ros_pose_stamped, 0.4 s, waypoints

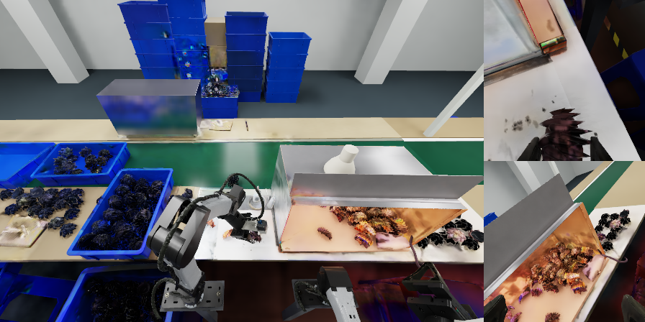R -55 -340 369, 71 -68 -17, -67 -59 -45, 93. L 187 11 55, -24 -60 -76, -93 37 0, 42. Camera -129 73 805, 71 -2 -71, -2 -100 1
right_pose: {position: {x: -0.0548, y: -0.3402, z: 0.3694}, orientation: {x: 0.625, y: -0.444, z: 0.636, w: 0.094}}
right_gripper: {position: 0.0932}
left_pose: {position: {x: 0.1868, y: 0.0114, z: 0.0547}, orientation: {x: 0.525, y: -0.778, z: 0.194, w: 0.285}}
left_gripper: {position: 0.0419}

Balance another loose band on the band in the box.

right_pose: {position: {x: -0.0542, y: -0.3399, z: 0.3692}, orientation: {x: 0.623, y: -0.446, z: 0.635, w: 0.097}}
left_pose: {position: {x: 0.1351, y: -0.0215, z: 0.0934}, orientation: {x: 0.627, y: -0.691, z: 0.234, w: 0.273}}
left_gripper: {position: 0.0147}
